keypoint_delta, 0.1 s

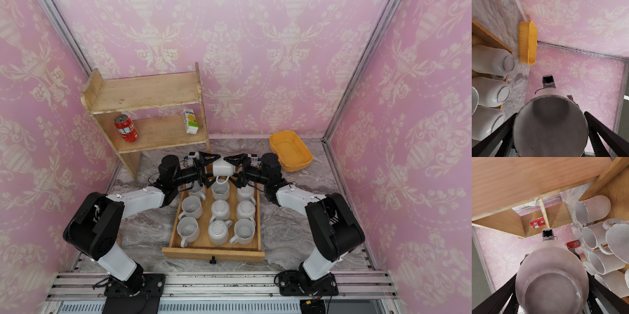R -37 662 491, -91 13 40, 0 95 -31, 76. L -74 661 494, 91 9 42, 1 -98 18, 95. Camera 890, 0 77 63, 100 1 0

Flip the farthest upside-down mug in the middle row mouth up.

R500500500500513496500487504 L501503502499505500498496501
